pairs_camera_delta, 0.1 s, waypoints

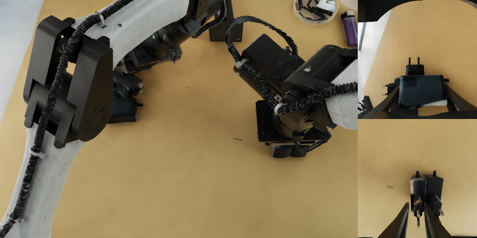R 178 22 666, 10 23 97, 99 -4 -10, 28. L -89 -117 780, -53 24 82, 76 -29 58, 77. Camera 701, -10 -38 -92

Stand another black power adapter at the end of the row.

R: position x=-4 y=-16 z=-41 rotation rx=+6.5 ry=-6.0 rz=+0.9 grip=+1 | L: position x=-4 y=-15 z=-38 rotation rx=+3.4 ry=+3.1 rz=-1.2 grip=-5
